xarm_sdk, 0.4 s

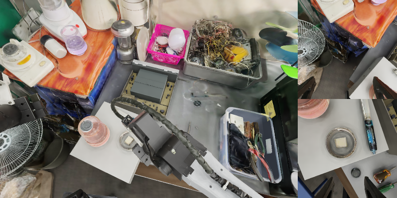R 214 35 165, 26 32 -91, 80 -61 1, 50. L 257 388 293, 59 30 -75, 46 -89 0, 92. Camera 84 9 699, 50 4 -86, 9 -100 1
right.set_servo_cartesian([214.1, 35.2, 164.6, 179.1, -24.6, 53.1])
right.set_gripper_position(454)
left.set_servo_cartesian([257.3, 387.9, 292.8, 179.8, -41.2, 27.6])
left.set_gripper_position(839)

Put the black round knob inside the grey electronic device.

right.set_servo_cartesian([207.6, -16.4, 125.3, 179.7, -23.7, 60.8])
right.set_gripper_position(459)
left.set_servo_cartesian([257.3, 387.8, 292.7, 179.7, -41.1, 27.6])
left.set_gripper_position(850)
